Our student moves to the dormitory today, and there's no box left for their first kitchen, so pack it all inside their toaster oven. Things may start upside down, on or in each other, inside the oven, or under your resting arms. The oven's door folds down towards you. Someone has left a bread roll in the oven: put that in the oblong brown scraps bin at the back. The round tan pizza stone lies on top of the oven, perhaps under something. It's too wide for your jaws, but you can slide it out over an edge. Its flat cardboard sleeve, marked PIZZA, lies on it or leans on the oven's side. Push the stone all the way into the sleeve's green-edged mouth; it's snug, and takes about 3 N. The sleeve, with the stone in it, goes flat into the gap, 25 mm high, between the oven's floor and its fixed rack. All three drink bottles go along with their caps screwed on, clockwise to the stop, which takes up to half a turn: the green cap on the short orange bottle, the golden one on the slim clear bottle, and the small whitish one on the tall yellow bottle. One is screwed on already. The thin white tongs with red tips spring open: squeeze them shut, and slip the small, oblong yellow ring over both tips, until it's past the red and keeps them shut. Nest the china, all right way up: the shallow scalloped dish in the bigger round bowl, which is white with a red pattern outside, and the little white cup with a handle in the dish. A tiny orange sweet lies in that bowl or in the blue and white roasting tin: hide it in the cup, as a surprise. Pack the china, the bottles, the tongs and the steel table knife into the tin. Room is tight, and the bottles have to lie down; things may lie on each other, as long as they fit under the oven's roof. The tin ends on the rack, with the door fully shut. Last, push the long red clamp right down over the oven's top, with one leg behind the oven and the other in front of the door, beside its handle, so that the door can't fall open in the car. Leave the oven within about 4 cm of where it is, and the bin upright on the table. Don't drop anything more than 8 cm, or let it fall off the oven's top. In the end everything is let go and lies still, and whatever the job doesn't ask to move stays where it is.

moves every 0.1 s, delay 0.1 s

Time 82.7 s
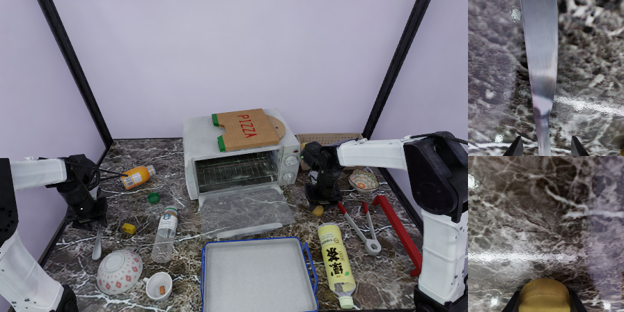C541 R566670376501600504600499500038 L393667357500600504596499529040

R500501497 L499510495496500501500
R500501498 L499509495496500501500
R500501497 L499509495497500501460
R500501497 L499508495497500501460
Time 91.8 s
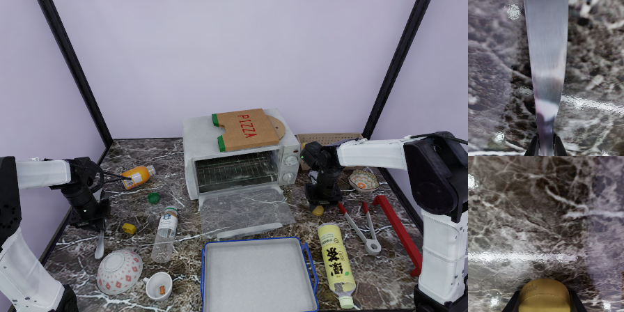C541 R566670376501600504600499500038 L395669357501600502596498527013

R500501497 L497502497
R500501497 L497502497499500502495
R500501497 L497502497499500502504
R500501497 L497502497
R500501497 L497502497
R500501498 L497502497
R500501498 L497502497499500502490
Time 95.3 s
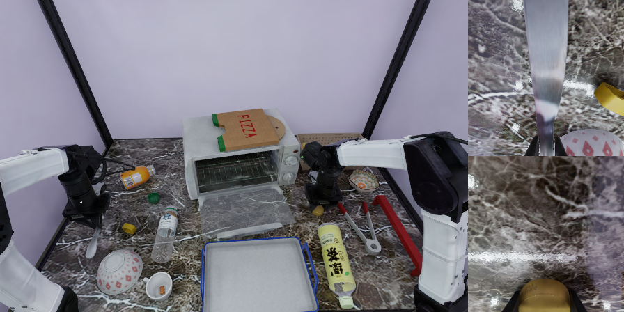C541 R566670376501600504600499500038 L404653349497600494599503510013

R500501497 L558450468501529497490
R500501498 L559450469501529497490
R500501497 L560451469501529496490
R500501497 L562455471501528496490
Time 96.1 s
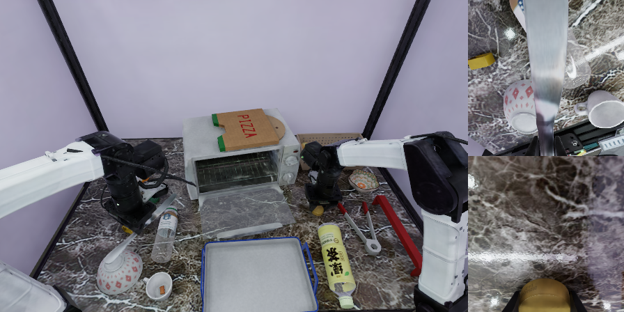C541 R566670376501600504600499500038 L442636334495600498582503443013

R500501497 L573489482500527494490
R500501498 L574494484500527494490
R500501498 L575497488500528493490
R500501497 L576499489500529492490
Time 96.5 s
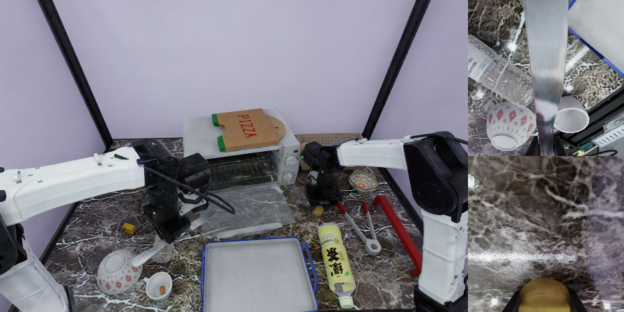C541 R566670376501600504600499500038 L464639329492600497562503421013

R500501497 L576499490499531492490
R500501498 L576498490499531491490
R500501498 L576496490499532491490
R500501498 L572494490500529489490
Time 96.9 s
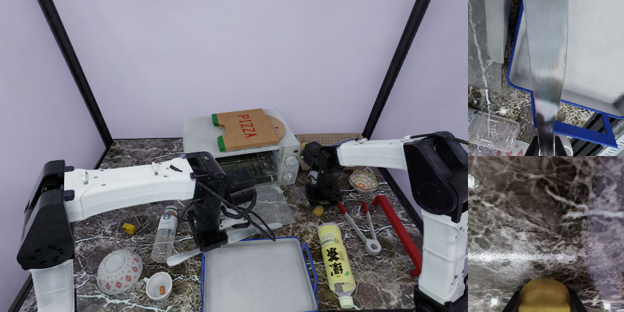C541 R566670376501600504600499500038 L486645328493600499535501406013

R500501497 L568491491500527488490
R500501497 L549492492499521490490
R500501498 L535494493499516492490
R500501497 L518491493498510494490
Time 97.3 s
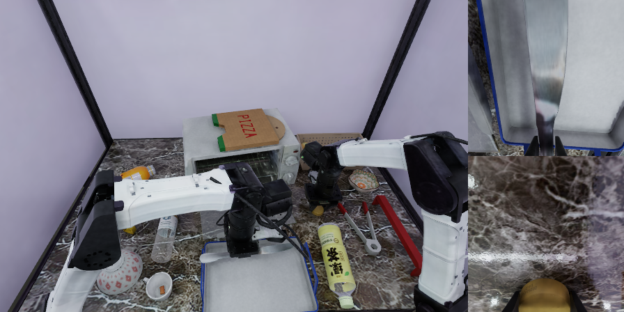C541 R566670376501600504600499500038 L501650327497600500513501401013

R500501497 L512486493498506494490
R500501497 L511481494498503493490
R500501497 L511480495498502493490
R500501498 L511480495498501493490
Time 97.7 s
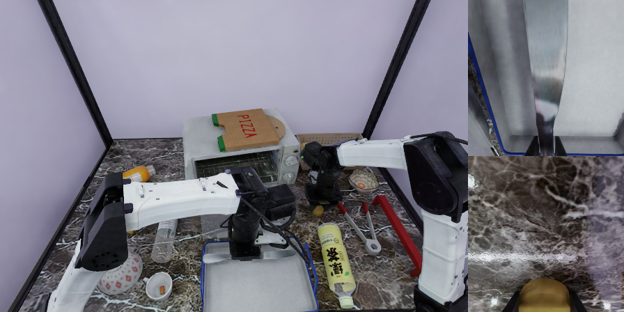C541 R566670376501600504600499500038 L502651327495600500509500400013

R500501497 L511480495499501493490
R500501498 L509482494499501494490
R500501497 L504488494498501496490
R500501497 L501490495
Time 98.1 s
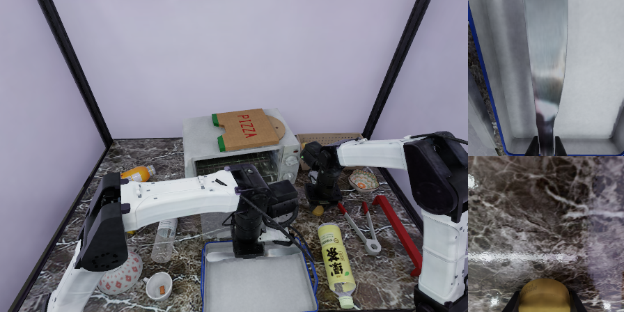C541 R566670376501600504600499500038 L505649326500600499508499400013

R500501497 L499491498
R500501498 L499491500
R500501498 L499492501
R500501498 L499493502
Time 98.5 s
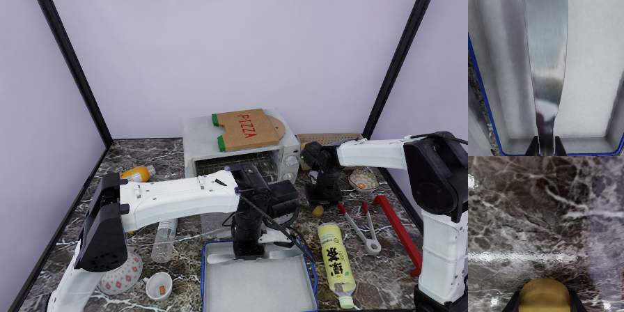C541 R566670376501600504600499500038 L505648325501600498507498400013

R500501497 L500495502
R500501497 L500499502
R500501498 L500502502
R500501498 L499503501
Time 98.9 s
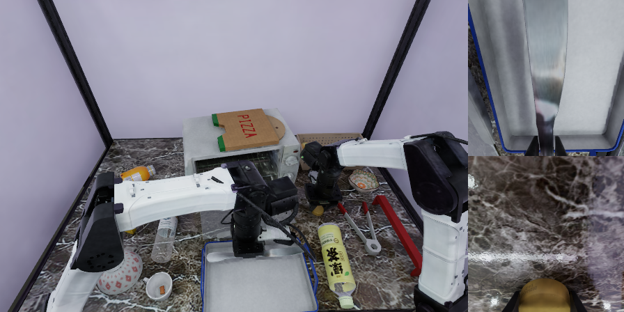C541 R566670376501600504600499500038 L505646325502600498507498400013

R500501498 L500503501
R500501497 L500503501
R500501497 L500503501
R500501498 L500503501
R500501498 L500503500
R500501497 L500502500
R500501498 L499503500
R500501497 L501511501
R500501498 L503519502501499501490
R500501497 L502528502
R500501497 L502535501
R500501497 L501539502
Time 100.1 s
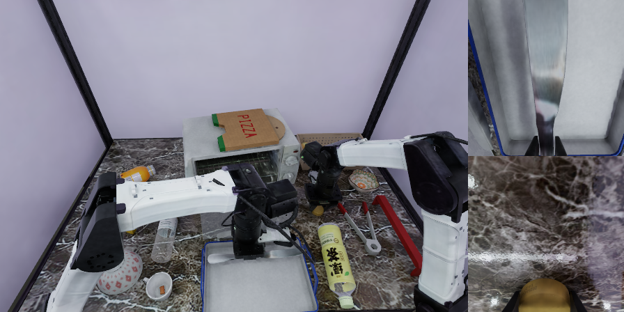C541 R566670376501600504600499500038 L505650325502600498507498400013

R500501498 L502538502501499502490
R500501498 L503530503
R500501497 L502529503
R500501498 L500531502
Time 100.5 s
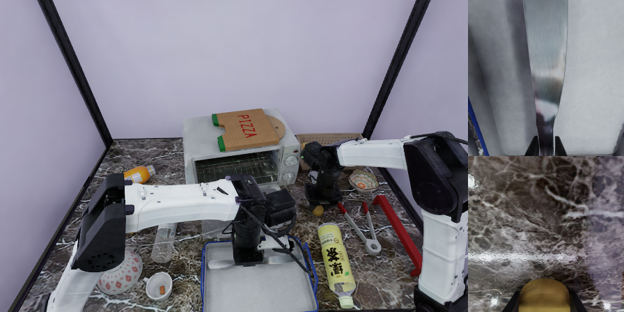C541 R566670376501600504600499500038 L506656326503600498507498400013

R500501498 L497533501500499504490
R500501498 L497527501500499504490
R500501497 L498525501500499504490
R500501497 L496524500500499504490
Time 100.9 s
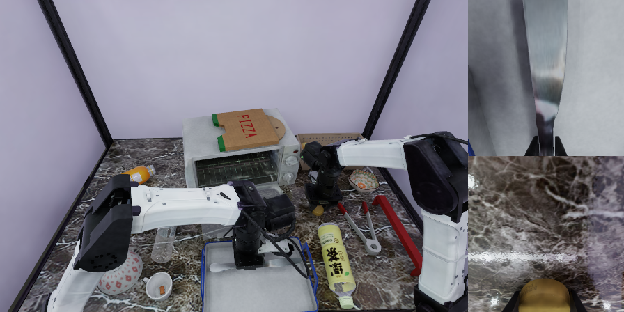C541 R566670376501600504600499500038 L506660326503600498507498400013

R500501498 L495525500500499504490
R500501498 L494525500499499504490
R500501498 L494525500499499504490
R500501497 L494525500500499505490
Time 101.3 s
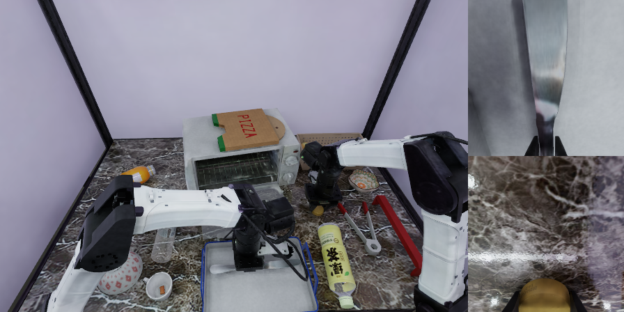C541 R566670376501600504600499500038 L505663325502600498507498400013

R500501497 L494524499500500505490
R500501497 L494521499500500505490
R500501498 L494519500500499504490
R500501498 L495517500500499504490
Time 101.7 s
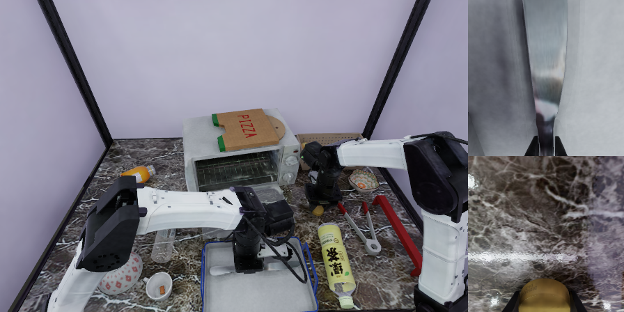C541 R566670376501600504600499500038 L505665325502600498507498400013

R500501498 L495516500500499504490
R500501497 L495516500500499504532
R500501497 L495514500500499504532
R500501498 L495510500500500503527
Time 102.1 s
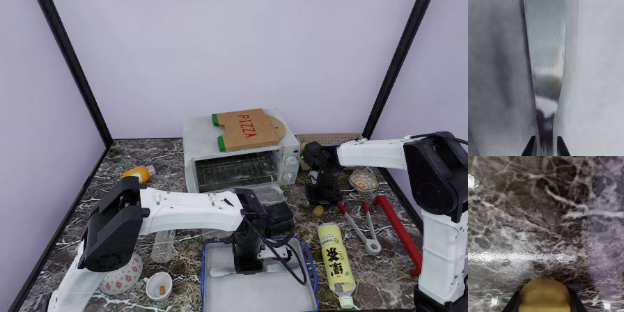C541 R566670376501600504600499500038 L504667325500600498507498400043

R500501498 L497505500
R500501498
R500501497
R500501497
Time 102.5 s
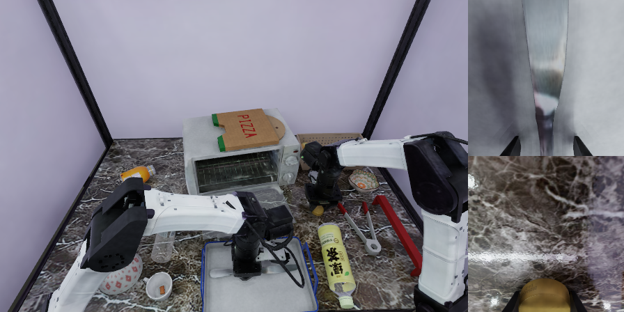C541 R566670376501600504600499500038 L504669325498600498507498400044

R500501498
R500501497
R500501497
R500501497
R500501498
R500501498
R500501497
R500501498
R500501498
R500501498
R500501497
R500501497
R500501497
R500501497 L495489498499500502500
R500501498 L490479497498500504500
R500501498 L494465498499499502500
R500501498 L501451500500499499500
R500501498 L505446503501497495500
R500501497 L502447505501495493500
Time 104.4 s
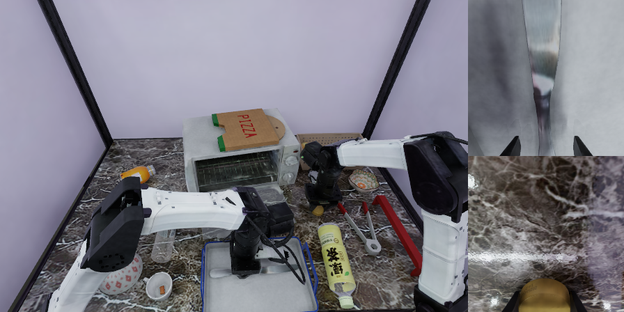C541 R566670376501600504600499500038 L503662325496600497507498400044

R500501497 L487452508499488493500
R500501497 L476455510497481493500
R500501498 L462457517496471492500
R500501498 L449462520494465493500
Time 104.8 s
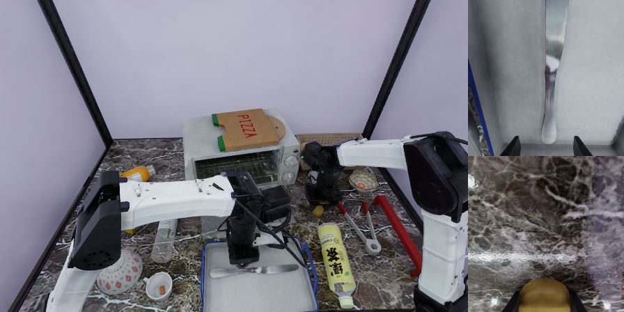C541 R566670376501600504600499500038 L498651328501600497520497402044

R500501497 L445467521494461494532
R500501497 L447469523495458493532
R500501498 L450476523496457493520
R500501498 L451482523497457494500
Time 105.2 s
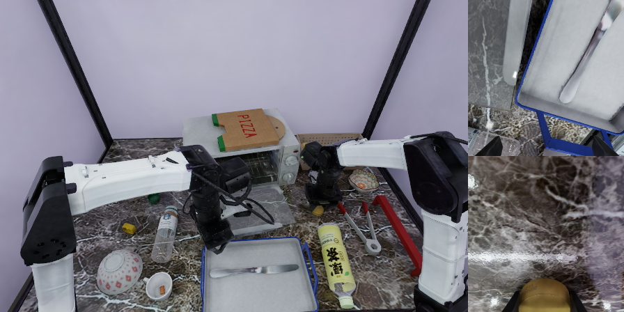C541 R566670376501600504600499500038 L479643336506600495556493417075

R500501497 L454491524498456496500
R500501497 L457497526500456497500
R500501498 L460506526501456498500
R500501498 L460512526502457500500
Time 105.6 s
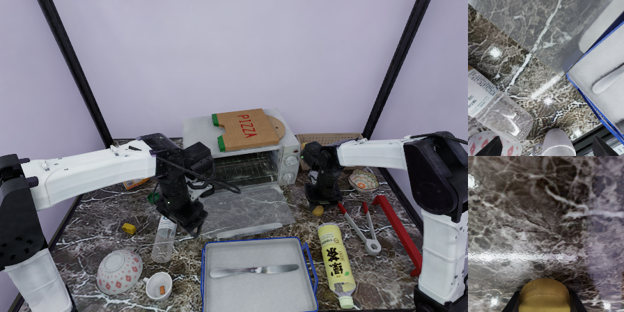C541 R566670376501600504600499500038 L463643342507600496585492448075

R500501498 L463516525503459502500
R500501497 L465518525504460503500
R500501497 L470516522504465503500
R500501497 L474513519504470503500
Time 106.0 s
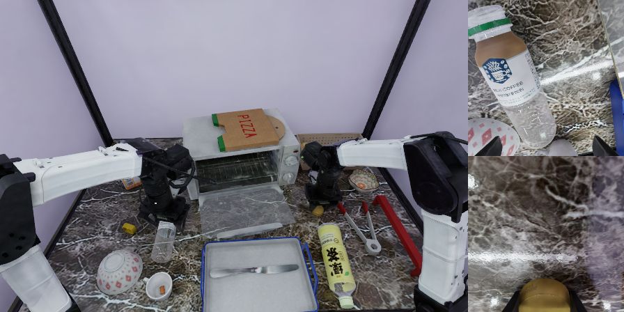C541 R566670376501600504600499500038 L451651346502600496599497484075

R500501498 L485504514504480501500
R500501498 L493499510504488500500
R500501498 L498497507504493500500
R500501498 L499496505503496500500
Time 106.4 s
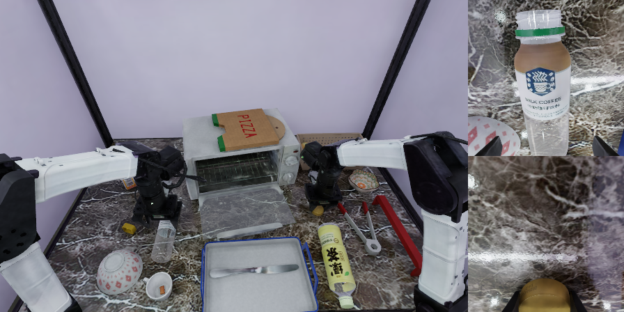C541 R566670376501600504600499500038 L447653349501600498600499499075

R500501497 L499496505503497500500
R500501497 L499496504503498499500
R500501497 L499496503502498499500
R500501498 L499496503
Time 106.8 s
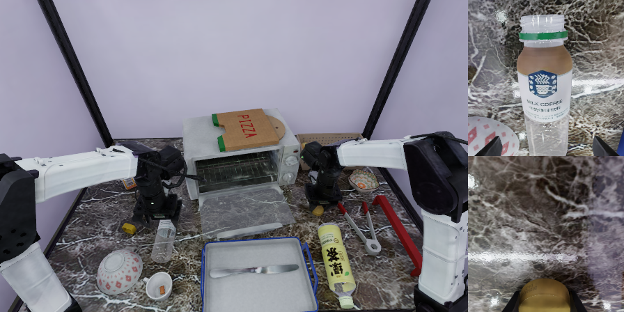C541 R566670376501600504600499500038 L447653349501600500600499501075

R500501498 L499497502
R500501497
R500501497
R500501497
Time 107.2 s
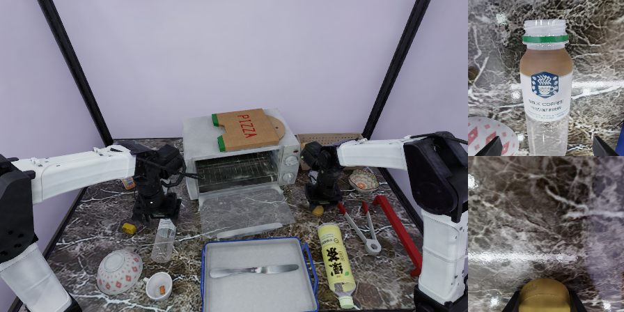C541 R566670376501600504600499500038 L447652350501600500600499502075

R500501498
R500501498 L503509504502500499500
R500501498 L505518507503500498500
R500501498 L504526506
R500501497 L502528504501500500500
R500501498 L502527503
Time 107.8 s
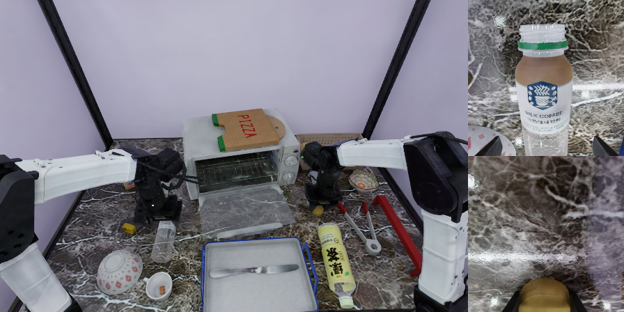C541 R566670376501600504600499500038 L448656350503600503600497502075

R500501497 L502521503
R500501498 L501520501498500501500
R500501497 L500519500
R500501497 L499520498497501502500
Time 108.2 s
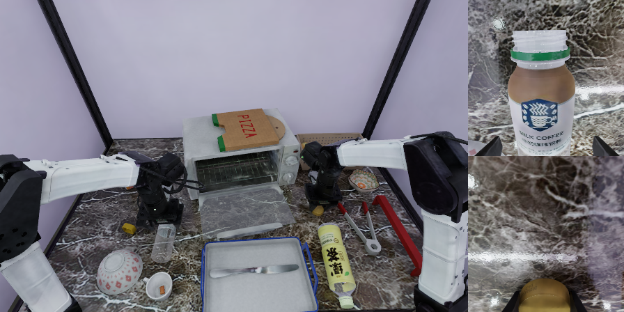C541 R566670376501600504600499500038 L448660351503600504600497502075

R500501497 L498521497496501502500
R500501498 L498520496496501502500
R500501498 L498519496496501502500
R500501498 L498518495497501502500
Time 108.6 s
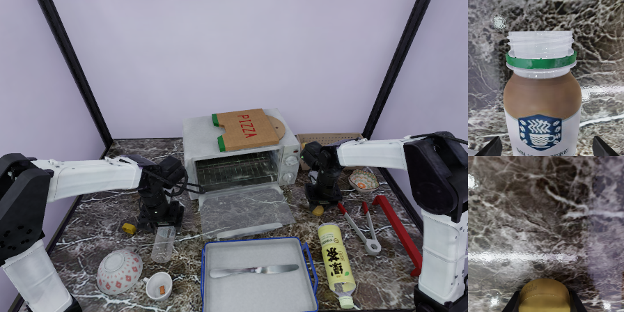C541 R566670376501600504600499500038 L448663351503600503600497502075

R500501498 L498515496497501502500
R500501498 L499513496497501502500
R500501497 L499510497497501502500
R500501497 L499510497497501502500
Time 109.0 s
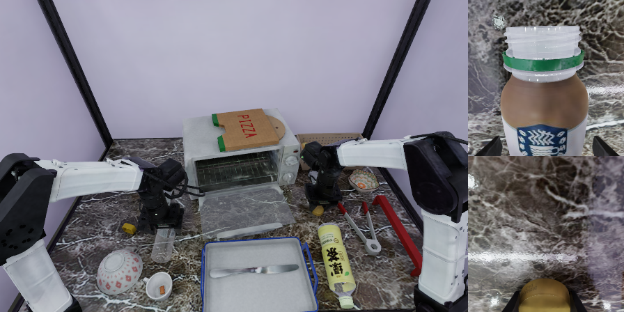C541 R566670376501600504600499500038 L447665351502600503600498502075

R500501497 L499510497497501502500
R500501498 L499509497497501502500
R500501498 L499508497497501501460
R500501498 L500504498499501501460
R500501497 L500501499500501500460
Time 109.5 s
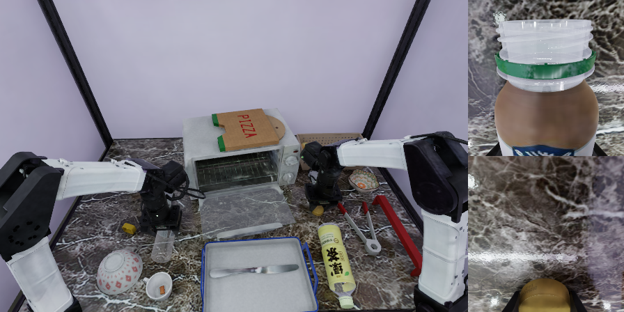C541 R566670376501600504600499500038 L447667350501600501600499502051

R500501497 L500501499500501500460
R500501497 L500501499500501500460
R500501497 L500501499500501500460
R500501498
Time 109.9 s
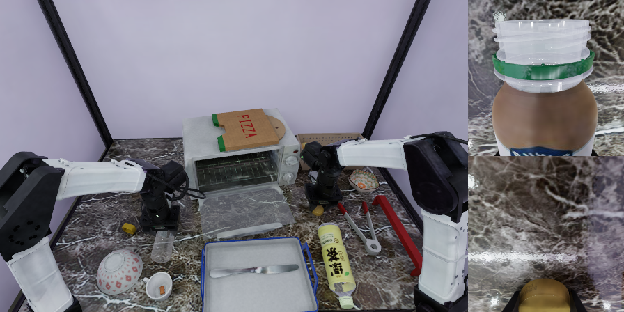C541 R566670376501600504600499500038 L447667350501600501600499502050

R500501498
R500501497
R500501497
R500501497
R500501498
R500501498
R500501498
R500501497
R500501497
R500501498
R500501498
R500501498
R502490493497500499490 L497492495498499501490
R504480488495500498490 L494484491496499502490
R503465490496500499490 L495472493497499502490
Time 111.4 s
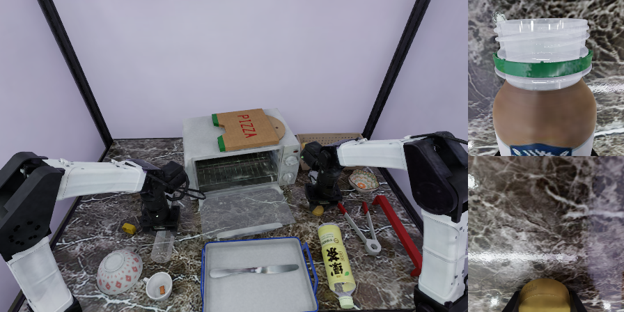C541 R566670376501600504600499500038 L447667350500600500600500501050

R501451493498500500490 L497460496
R499445493500498503490 L503452503503500499490
R500443488500496505490 L508449509506501497490
R502440479501488508490 L512453507509503497490
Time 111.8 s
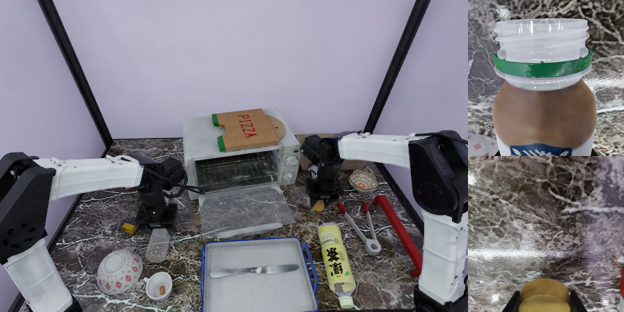C541 R565662376500600502600500501038 L446659349499600498600501501050

R504438473502482511490 L515458504510505498490
R502440470505473515490 L524460498513510499490
R500445467506467517490 L532459494516514499490
R496458464507462517490 L542455491520518498490
